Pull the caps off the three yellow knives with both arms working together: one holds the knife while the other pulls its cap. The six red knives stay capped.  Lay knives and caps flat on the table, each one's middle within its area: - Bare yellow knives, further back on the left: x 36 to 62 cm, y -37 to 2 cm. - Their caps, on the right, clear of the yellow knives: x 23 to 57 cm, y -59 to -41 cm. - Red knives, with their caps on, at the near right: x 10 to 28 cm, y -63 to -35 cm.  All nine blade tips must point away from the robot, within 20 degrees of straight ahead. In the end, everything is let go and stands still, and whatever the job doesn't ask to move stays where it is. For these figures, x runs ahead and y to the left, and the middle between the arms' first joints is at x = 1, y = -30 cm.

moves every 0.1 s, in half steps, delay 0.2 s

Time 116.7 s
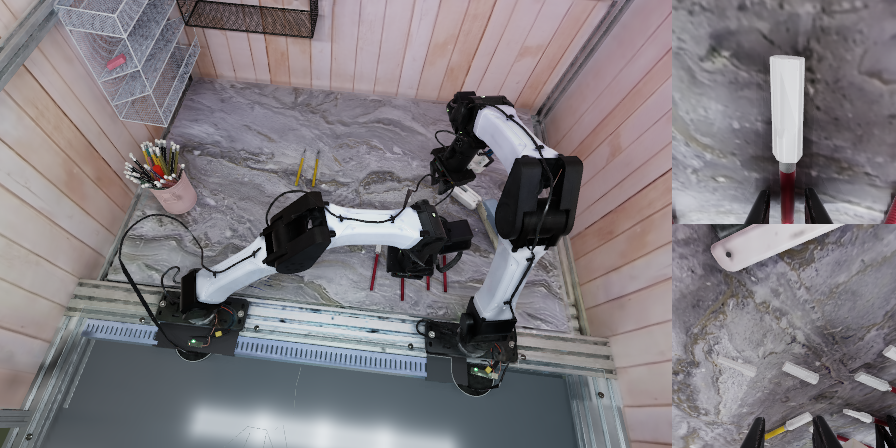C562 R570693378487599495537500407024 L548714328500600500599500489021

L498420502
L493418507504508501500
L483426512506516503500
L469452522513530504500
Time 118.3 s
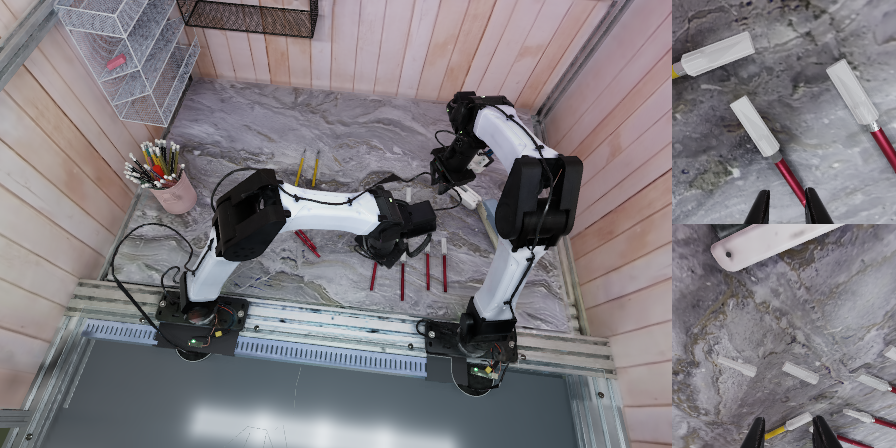C562 R570693378487599495537500407024 L532707340512598515570503428028

L511452553519560463500
L513452551519562461500
L515452548517562461500
L516450546517564459500
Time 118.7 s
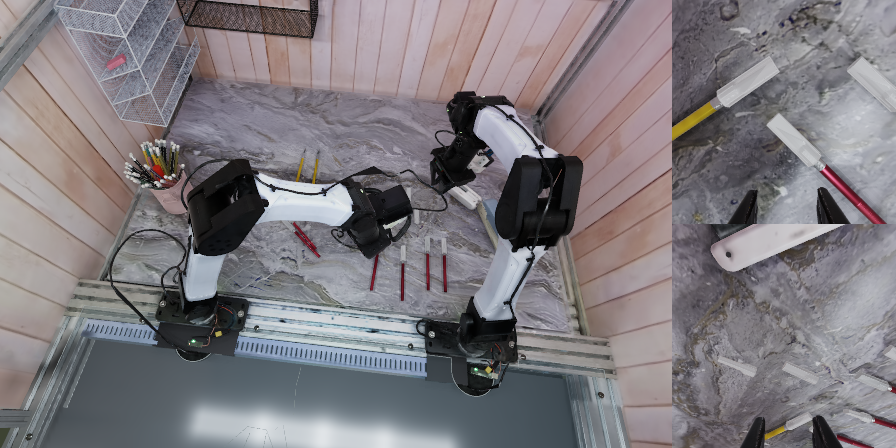C562 R570693378487599495537500407024 L527707347525596516550501413034

L516450544515564460500
L514450543515564460500
L513450541513564458500
L511450539511566458500
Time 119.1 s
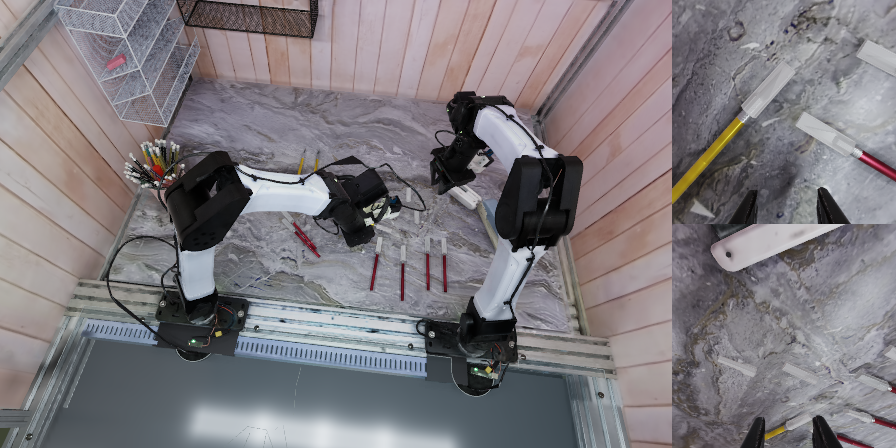C562 R570693378487599495537500407024 L524707354539592508527498404034

L507450535510566456500
L506450533508566457500
L502458530507566459500
L499466526505566461500
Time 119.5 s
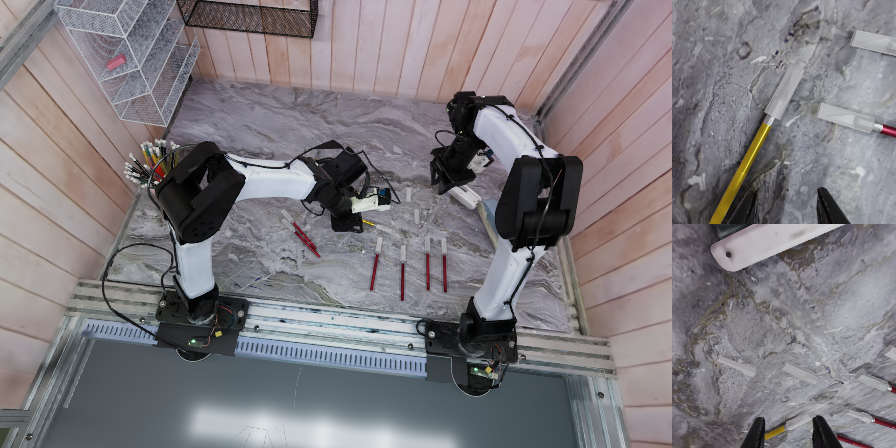C562 R570693378487599495537500407024 L522705360552585497501495400034

L499468526501564464500
L504466516502552469500
L507472507502542473500
L506480499501532478500
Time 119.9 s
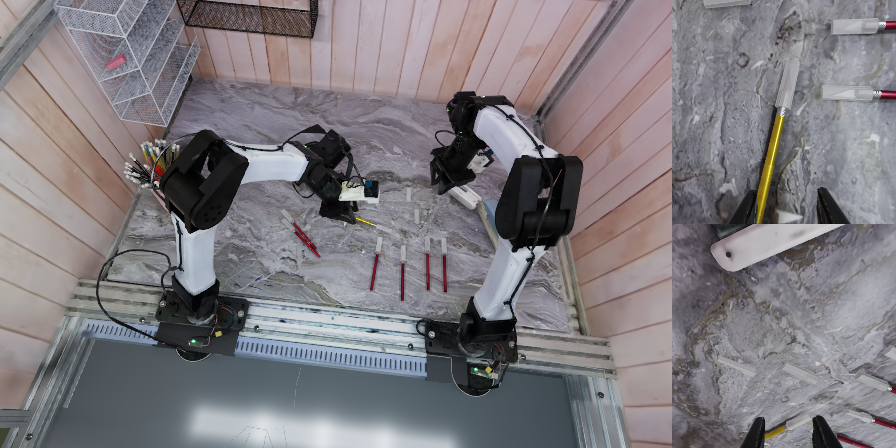C562 R570693378487599495537500407024 L519705366559579481476495403034

L506486501501526480500
L505486509502520482500
L508486511502514482500
L512484513504510483500
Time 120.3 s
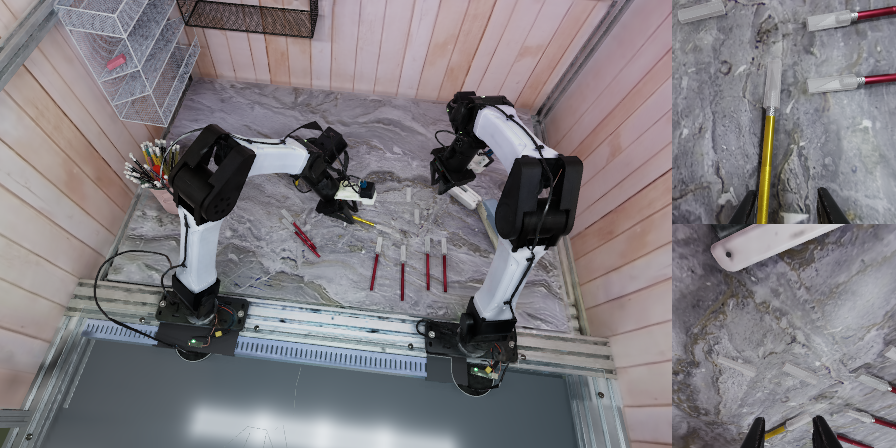C562 R570693378487599495537500407024 L518707365559576473464495407034

L512486511504508485500
L512484513504506485500
L512482513504504485500
L510480511502504486500
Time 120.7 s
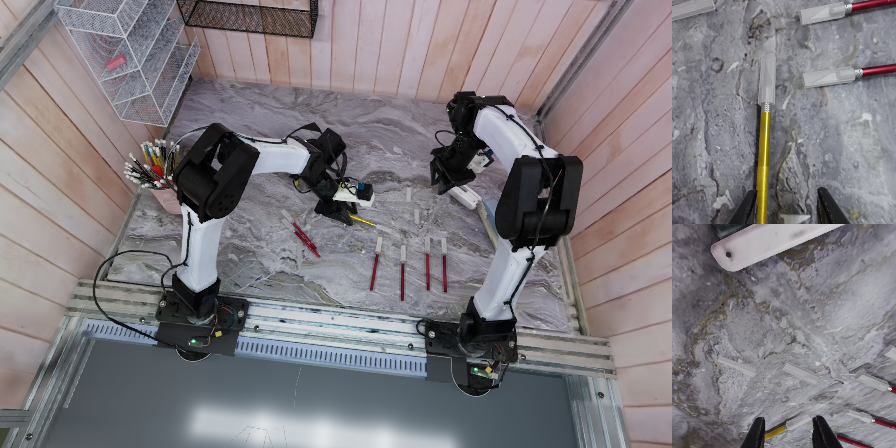C562 R570693378487599495537500407024 L518709365560575471462495408034

L510480511502504488500
L507480509502504488500
L507480509502504488500
L507480509502504488500
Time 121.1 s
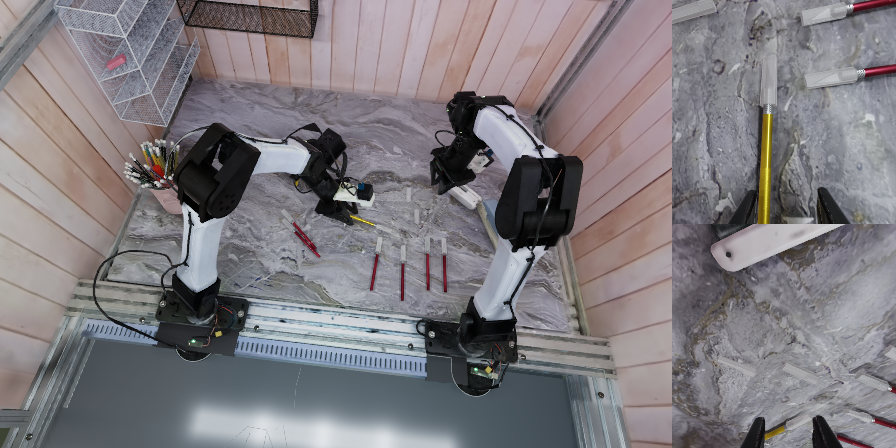C562 R570693378487599495537500407024 L519709365560575471461496408034

L507480509502504488500
L507480509502504488500
L507480509500504488500
L507480509500502488500
L507480509500502488500
L508480511503502490500
L507480509503502490500
L507480509501502490500
L507480509501502490500
L507480509501502490500
L507480509501502490500
L507480509501502490500
L507480509503502490500
L507482509503502492500
L507486507503502494500
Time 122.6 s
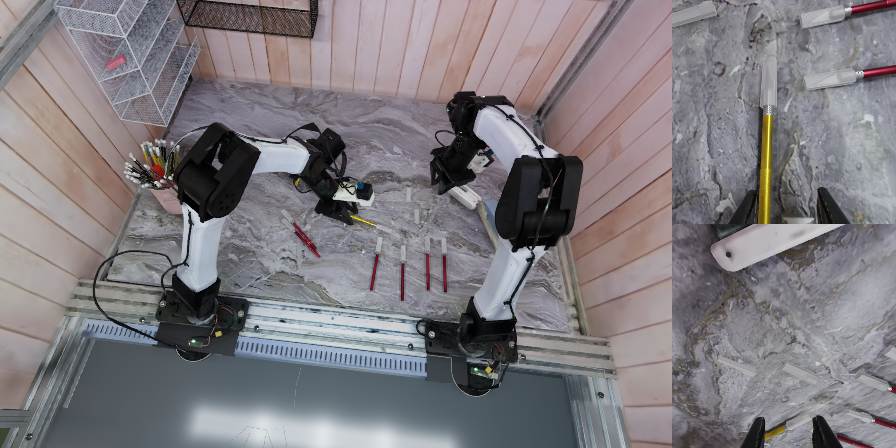C562 R570693378487599495537500407024 L519708365562573471461496408034

L507488507503502494500
L507488507503502496500
L505490507503502496500
L505490507
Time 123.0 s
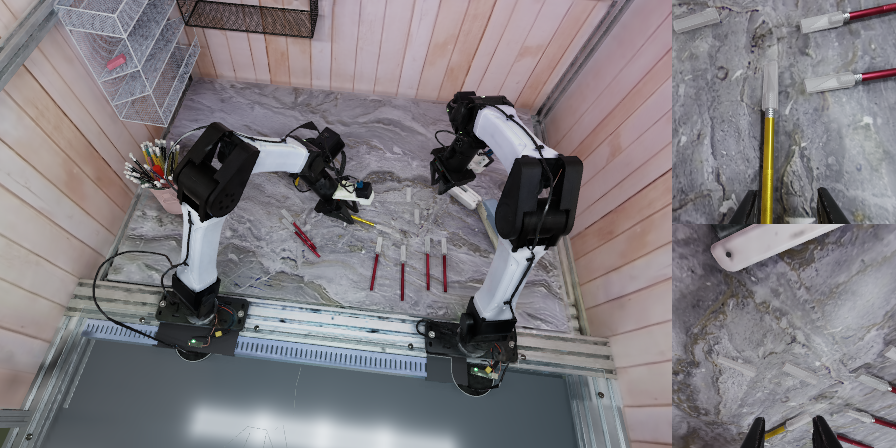C562 R570693378487599495537500407024 L519708365563572470460496408034

L505492505
L505492505
L501496508
L498498512
L496500515
L496504517
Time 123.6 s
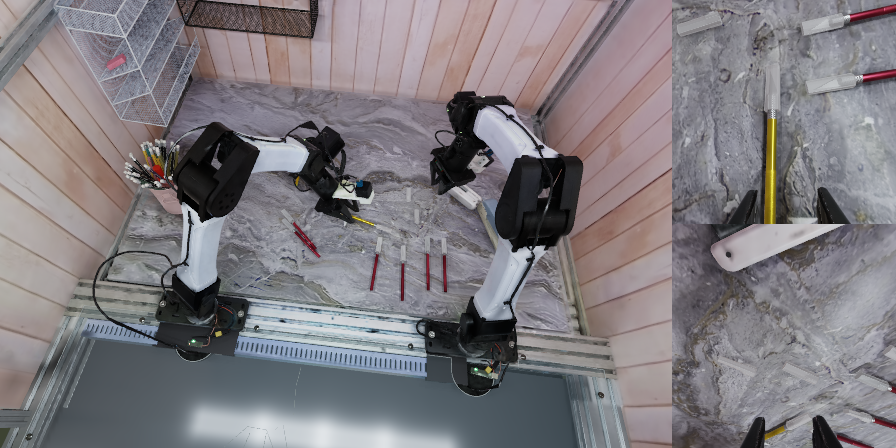C562 R570693378487599495537500407024 L519707366563572471460497408034

L496504515
L495504511
L495504511
L497506508
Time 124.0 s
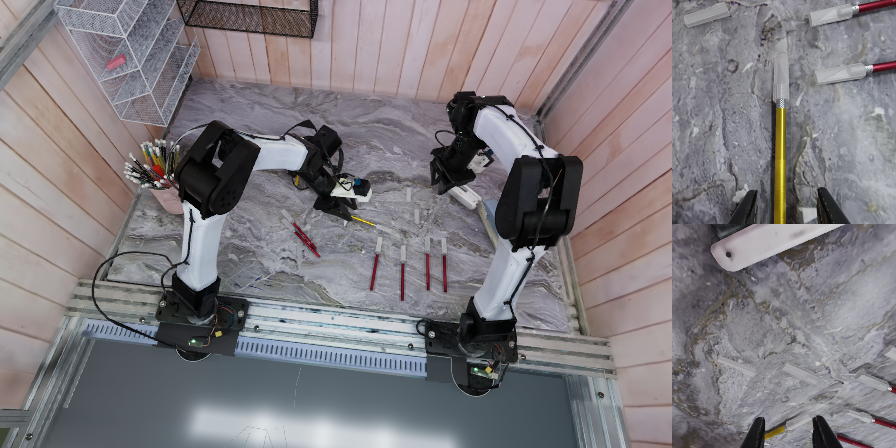C562 R570693378487599495537500407024 L518709368563572471460498408034

L499510506
L501512504
L503514504
L503514504
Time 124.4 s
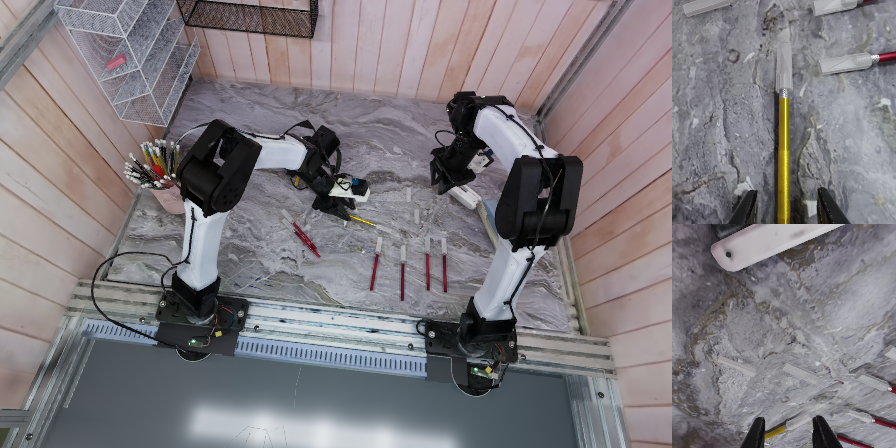C562 R570693378487599495537500407024 L517711369563572471460497408034

L503516504
L502518502
L500520500
L498522498
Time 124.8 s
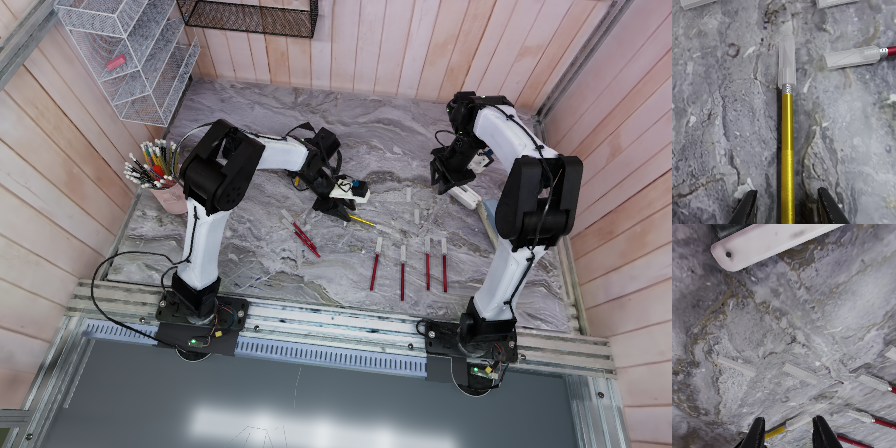C562 R570693378487599495537500407024 L518713370563572471460498408034

L497522496
L495528495
L493534493
L491538493
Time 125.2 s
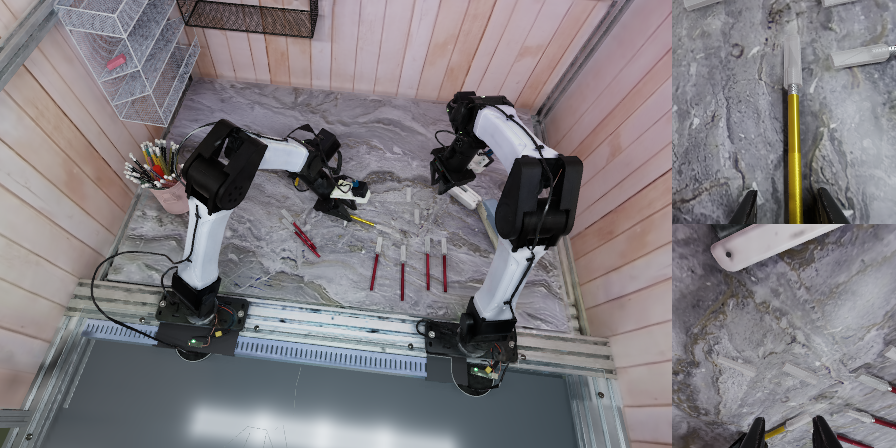C562 R570693378487599495537500407024 L519713370565570471460500408034

L500500500500500500500
L500500500500500500500
hold
hold
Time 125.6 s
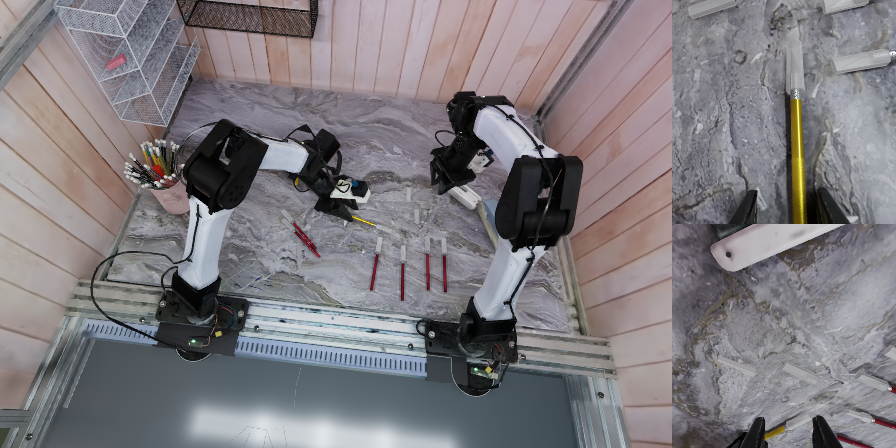C562 R570693378487599495537500407024 L519713370567568471459501409034

L498502500500500502466
L498502500500500502466
L498502500500500502487
L498504498500500502494
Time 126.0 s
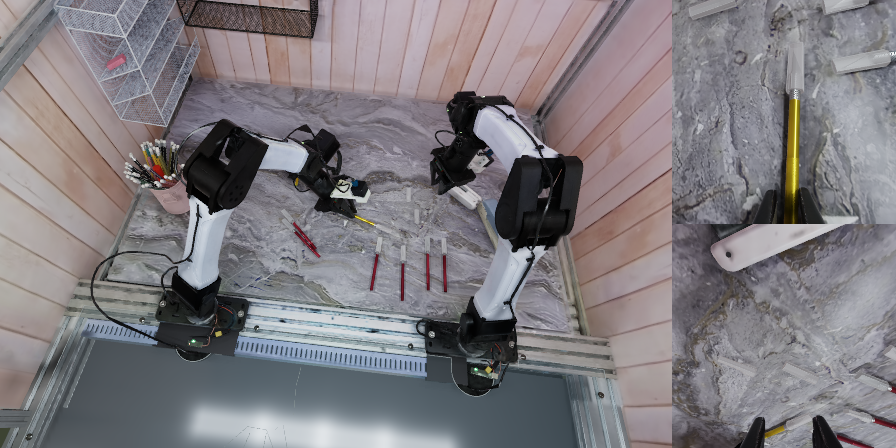C562 R570693378487599495537500407024 L520713370567568471459501409007

L498504500500500502494
L498504500500500502494
L498504500
L498504500
L498504500
L498504500
L498504498
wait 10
L498494500
L498484500
L500460500
L500436502
L498418502502492500494
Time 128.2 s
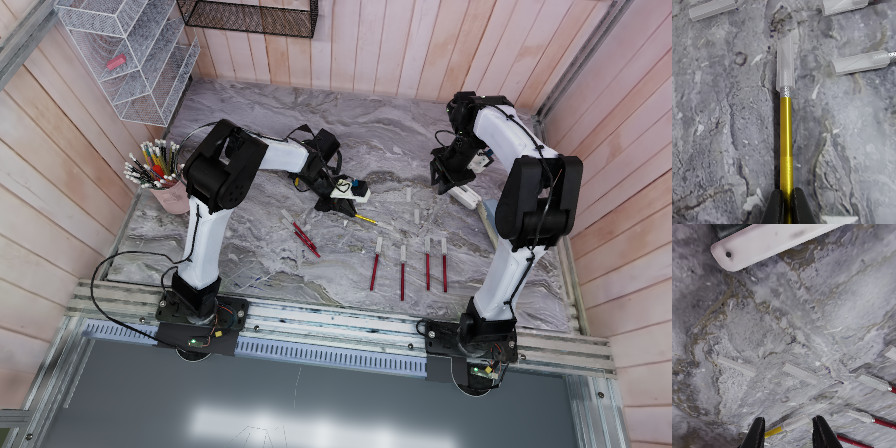C562 R570693378487599495537500407024 L519713370566569470459500409007

L501402504505486495494
L495406505507474493494
L488426500503462496494
L481450496502452498494
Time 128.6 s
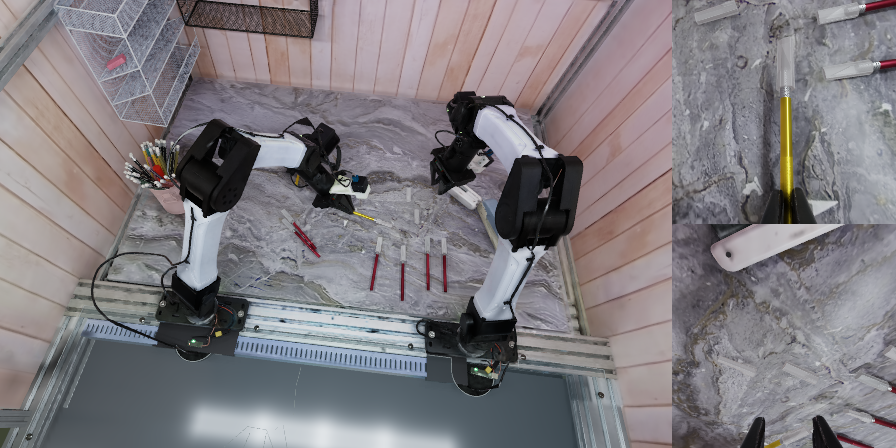C562 R570693378487599495537500407024 L517705370566571474464500407007

L485456506501446496494
R484500504500500500516 L488452514505442493494
R471500506500500500516 L491446521509440491494
R445498511500500500509 L495444521509444491494
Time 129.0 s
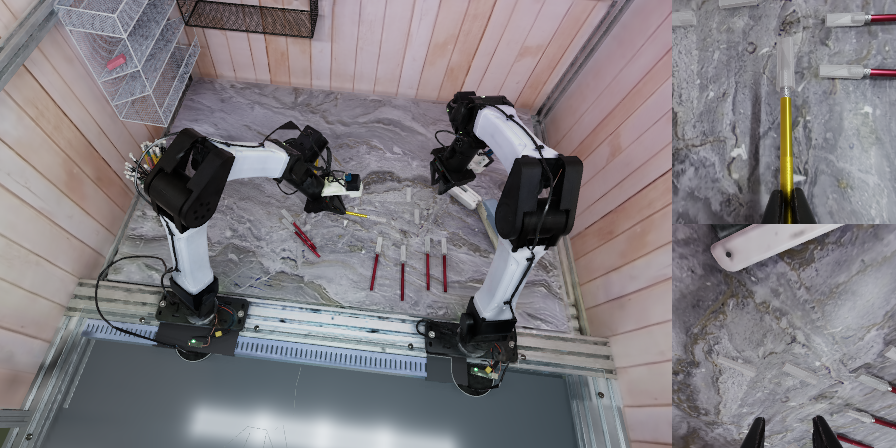C562 R570693378487599495537500407031 L511703367566574488487496401007

R422498517 L499446520509448491494
R422496517 L503450522509456489494
R419496515 L500456518507458489494
R419496515498506500500 L498458516507460489494
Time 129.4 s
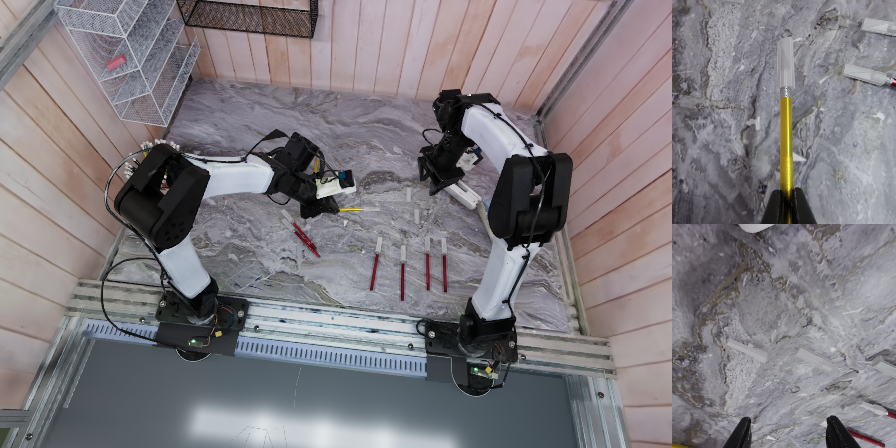C562 R560693380486599495539501408039 L507701367565576505511498401007

R419496515498506498500 L498456514509462489494
R414500509498506498500 L502462516511468488494
R414504503496506499500 L504470516511472488494
R431506499496506499500 L508476515508478487494
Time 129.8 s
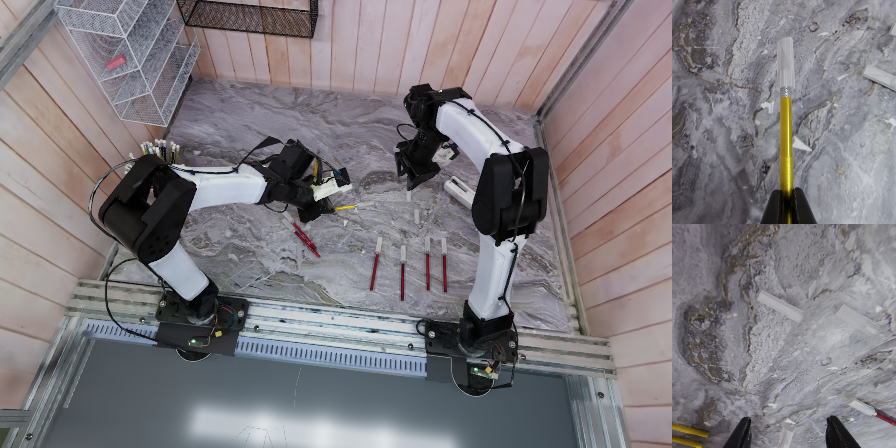C562 R547692383486599496539501408039 L504700367562577516528498404007

R439512494496506499500 L510476515508484487494
R448516487498506498500 L516472516510490485494
R454516488498506498500 L520470515512494484494
R456516490 L520468513512496484494
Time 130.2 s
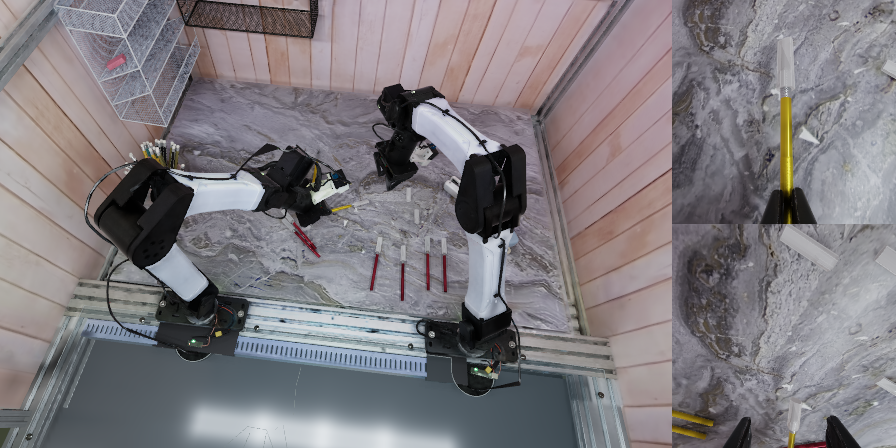C562 R536694382486599494538500408039 L503703367559578521536498407007

R465520493 L520468511510498487494
R471520494 L520466511510498487494
R475518493 L520466511508498487494
R479520493 L519466510508500487494
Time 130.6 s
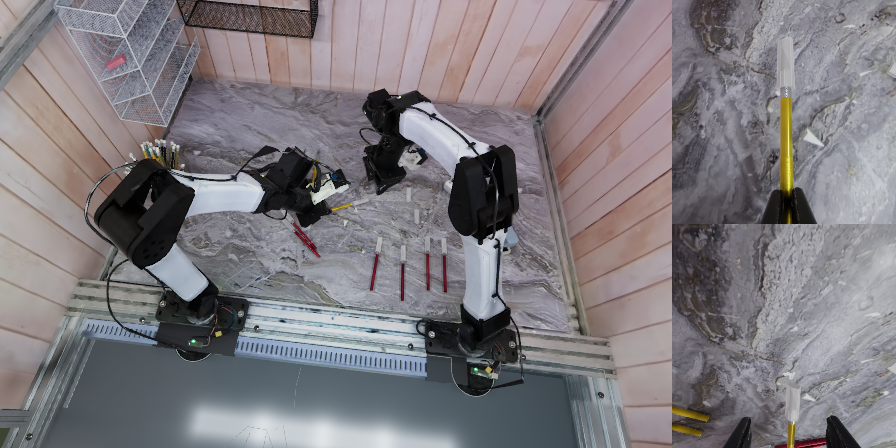C562 R530695380486599494537500407039 L503703367559577522536499407007

R485520492 L519466510508500487494
R485520492 L519466510508500487494
R483522490 L519466510508500487494
R483522490 L519466510508500487494
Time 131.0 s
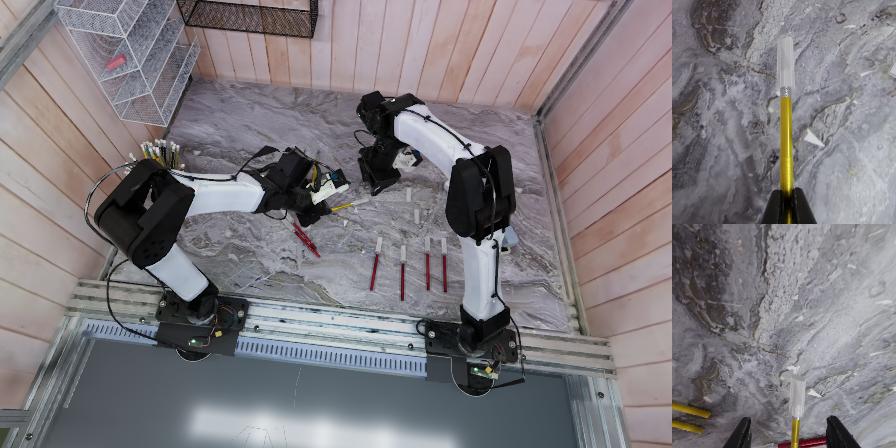C562 R528695380486599495537501407039 L503703367559577522537499407007

R487520492 L517468510508500487494
R493516493 L515472506507500489494
R495514495 L510480503505500491494
R497514494 L508488499
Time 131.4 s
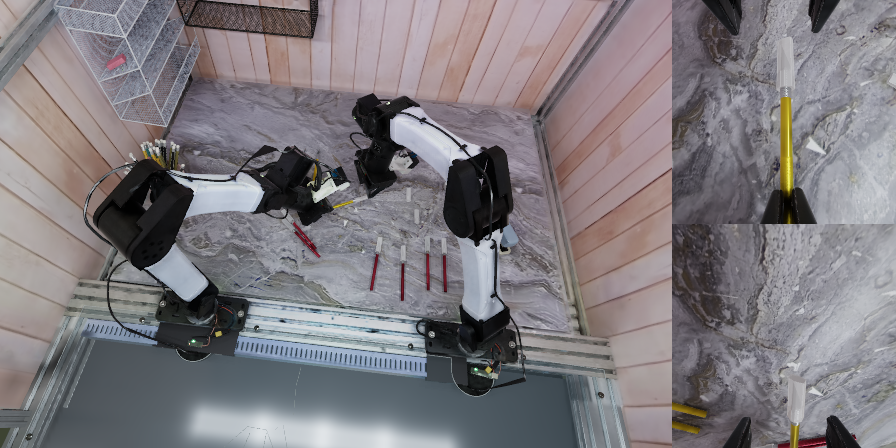C562 R526696379486599495537501407039 L504700369562574525537500407007

R497514494 L506490499
R497514494 L504492497
R497512494 L504492497
R497512494 L504492497
